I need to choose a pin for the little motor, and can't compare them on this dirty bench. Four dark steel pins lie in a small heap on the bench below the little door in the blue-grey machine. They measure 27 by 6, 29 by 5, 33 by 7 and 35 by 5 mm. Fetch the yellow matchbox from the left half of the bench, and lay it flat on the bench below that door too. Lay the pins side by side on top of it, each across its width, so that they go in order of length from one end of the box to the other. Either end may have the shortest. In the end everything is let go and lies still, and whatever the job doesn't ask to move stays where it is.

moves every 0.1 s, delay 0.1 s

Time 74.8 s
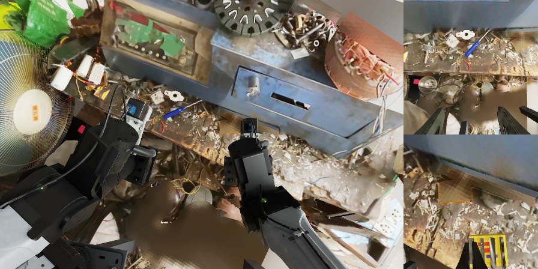C573 R528671289499581559600500502005 L471645288522582554593500462063

R502504497
R501502499
R501501499
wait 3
R501500500500500500505
R501500500500500500505
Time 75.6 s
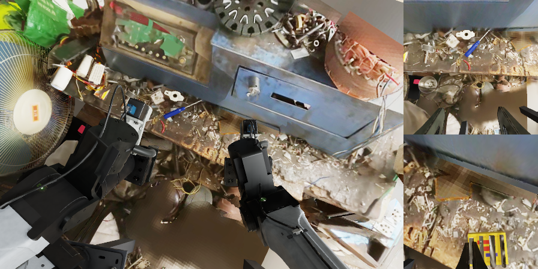C573 R529673288499582557600499502006 L471645288522582554593500462063

hold
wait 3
R500493502503500501500
R498486504505500502500
R498479506508500503500
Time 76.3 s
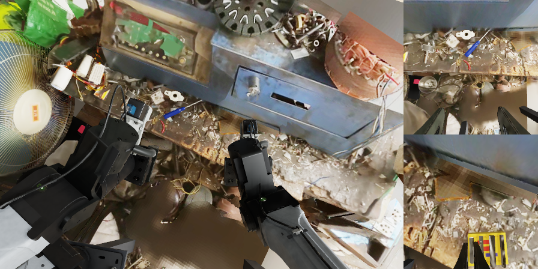C573 R529672288499582557600500502008 L471645288522582554593500462063

R497472507510500504500
R501467497507500503500
R505464486504500501500
R514464482502500501500
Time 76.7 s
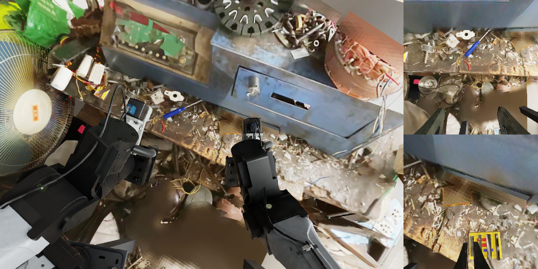C573 R529665288498579561600501502008 L471645288522582554593500462063

R520465484503500501500
R522470486502499501500
R522472486501498501532
R522474486501497501532
